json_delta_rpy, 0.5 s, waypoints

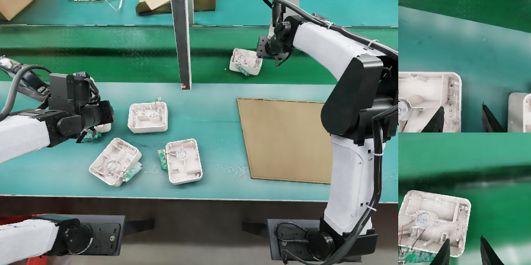R 616 -243 79, 60 -6 -80, -11 -99 -1, 34. L 359 312 67, 62 16 -77, 25 -97 0, 41. Camera 56 -7 552, 43 2 -90, 2 -100 -1

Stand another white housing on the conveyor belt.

{"right": {"position": {"x": -18.5, "y": 28.5, "z": 35.9}, "rotation": {"roll": 0.2, "pitch": -1.3, "yaw": 4.1}, "grip": 0.38}, "left": {"position": {"x": -3.9, "y": 2.7, "z": -22.8}, "rotation": {"roll": 0.1, "pitch": 1.7, "yaw": -0.5}, "grip": 0.26}}
